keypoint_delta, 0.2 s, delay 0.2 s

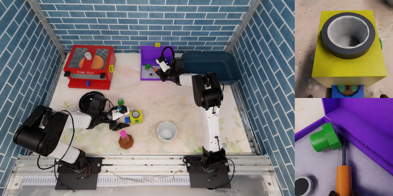R 79 813 689, -60 53 60, 70 0 71, 15. L -107 810 346, 79 59 17, 21 1 -98, 67. Camera 833, 1 86 51, 100 -1 0

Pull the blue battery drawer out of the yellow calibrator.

R500500500491502489513502510 L500500500499500504501500495
